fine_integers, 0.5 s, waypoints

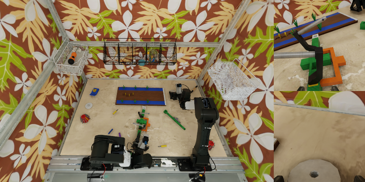R 573 -284 28, 89 20 -41, 22 -98 1, 80. L 165 26 67, 98 -17 -14, -20 -94 -27, 32. Camera -109 64 874, 63 0 -78, 0 -100 1
57270,-28435,2782,-25315,-2861,-16337,8034,16453,2554,6669,-22566,5207,-20178,3243

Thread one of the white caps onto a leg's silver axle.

58471,-27881,1742,-25228,-2992,-16246,8018,16456,2470,6970,-22550,5117,-20245,3192
